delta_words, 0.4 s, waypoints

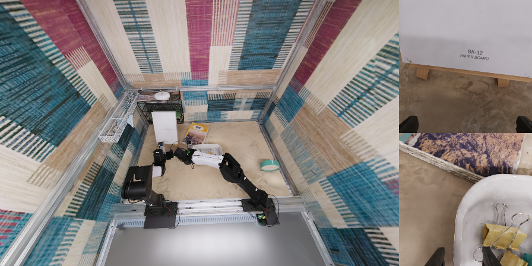R -77 841 464, 7 75 66, 99 -13 4, 33. L -286 821 489, -7 46 88, 99 -4 10, 89. Camera 901, -2 78 63, 100 2 0

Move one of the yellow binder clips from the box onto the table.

R right 10 up 30 near 40 tipnear 5 ccw 1 tipright 1 open 36
